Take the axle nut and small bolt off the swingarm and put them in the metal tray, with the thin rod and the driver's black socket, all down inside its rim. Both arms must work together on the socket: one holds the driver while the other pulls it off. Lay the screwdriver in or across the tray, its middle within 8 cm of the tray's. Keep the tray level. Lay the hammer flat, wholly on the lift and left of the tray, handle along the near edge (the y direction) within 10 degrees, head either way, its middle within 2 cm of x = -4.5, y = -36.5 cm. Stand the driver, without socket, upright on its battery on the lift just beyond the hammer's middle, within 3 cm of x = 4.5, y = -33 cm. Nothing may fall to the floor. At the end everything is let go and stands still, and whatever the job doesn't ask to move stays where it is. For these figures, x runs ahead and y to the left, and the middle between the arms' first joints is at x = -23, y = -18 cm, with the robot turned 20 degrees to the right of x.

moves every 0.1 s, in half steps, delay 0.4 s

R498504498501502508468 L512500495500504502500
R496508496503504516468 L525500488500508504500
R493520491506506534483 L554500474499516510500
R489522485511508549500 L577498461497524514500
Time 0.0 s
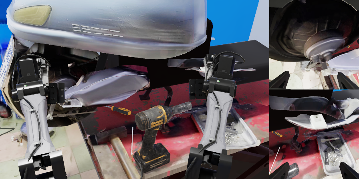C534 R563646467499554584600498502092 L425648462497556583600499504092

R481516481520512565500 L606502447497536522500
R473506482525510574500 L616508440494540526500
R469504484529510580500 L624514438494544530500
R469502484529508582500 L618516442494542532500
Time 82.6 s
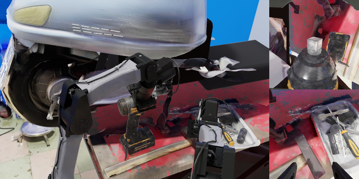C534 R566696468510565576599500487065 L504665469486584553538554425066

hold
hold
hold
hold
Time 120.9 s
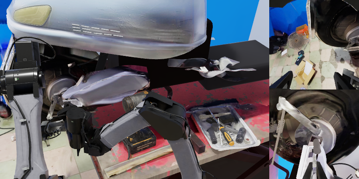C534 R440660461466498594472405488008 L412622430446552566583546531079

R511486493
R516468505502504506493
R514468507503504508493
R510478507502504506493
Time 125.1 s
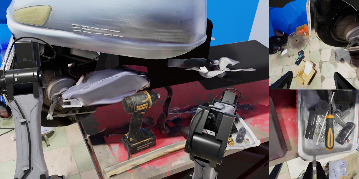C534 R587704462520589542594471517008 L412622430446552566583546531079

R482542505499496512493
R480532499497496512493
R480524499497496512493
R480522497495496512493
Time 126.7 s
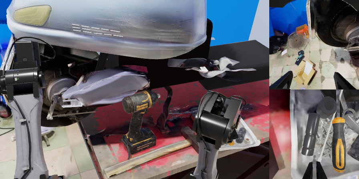C534 R588714468511589544597480517008 L412622430446552566583546531079

R498502496
hold
hold
hold
hold
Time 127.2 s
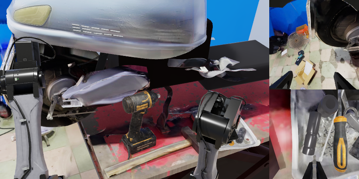C534 R587715468510590543597481517008 L412622430446552566583546531079

R502498500500500498514
R502498500500500498511
R502498500500500498509
hold
hold
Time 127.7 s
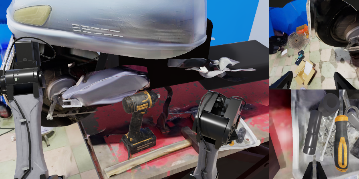C534 R587715467510590542597481517009 L412622430446552566583546531079

hold
R502488500504500496500
R502476498508500495500
R500452494517502489500
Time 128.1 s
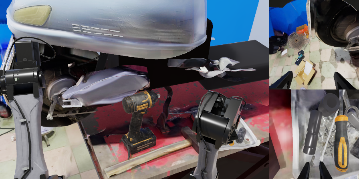C534 R587715467510590542597481517020 L412622430446552566583546531079

R501426492525502484500
R495414478538502476500
R492414465544504473500
R487424453546506473500
R489422457548506471500
R494432470542504475500
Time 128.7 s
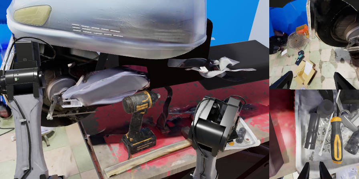C534 R586709466514586549596476516020 L412622430446552566583546531079

R495448478531502482500
R499470490517502491500
R498484498508500495500
R500492504
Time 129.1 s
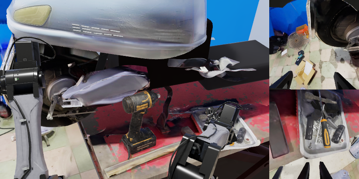C534 R583698457526570566591460506020 L412622430446552566583546531079

R500492504
R502490504506498498500
R504488504506500496500
R502490506
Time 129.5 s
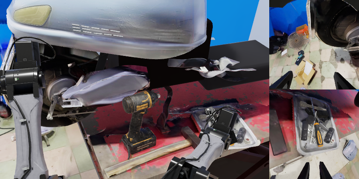C534 R583694454531562572589454501020 L412622430446552566583546531079

R502490506
R502490506
R504492504
R502492506
R502492506
R502492504
R502494504
R502496502
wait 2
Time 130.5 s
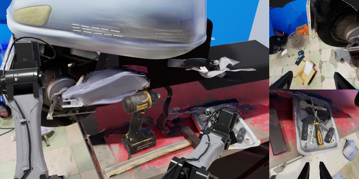C534 R583694455531562572589454500020 L412622430446552566583546531079

hold
hold
hold
hold
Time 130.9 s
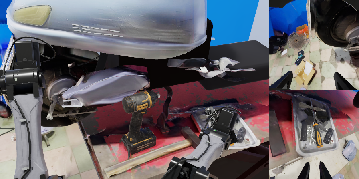C534 R583693455532561573589454500020 L412622430446552566583546531079

hold
hold
hold
hold
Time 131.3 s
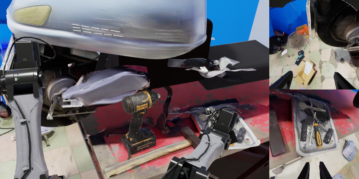C534 R583693455532561573589454500020 L412622430446552566583546531079

hold
hold
hold
hold
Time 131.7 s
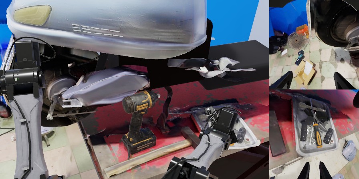C534 R583693455532561573589454500020 L412622430446552566583546531079

done
